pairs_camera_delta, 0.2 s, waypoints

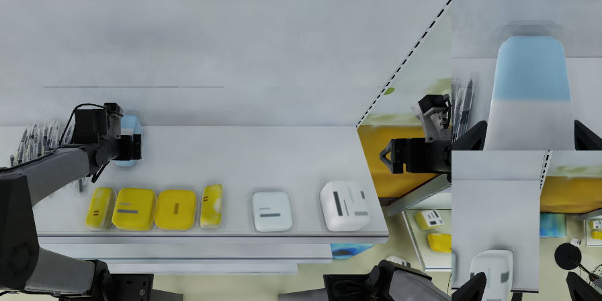R 389 10 583, -3 1 100, 100 -1 3, 88. L -293 -20 776, 0 -15 99, 100 0 0, 88. Camera 715, 0 -49 -87

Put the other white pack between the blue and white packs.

R: grip=+1 | L: position x=+0 y=-9 z=-1 rotation rx=+2.4 ry=+0.0 rz=+0.0 grip=+1
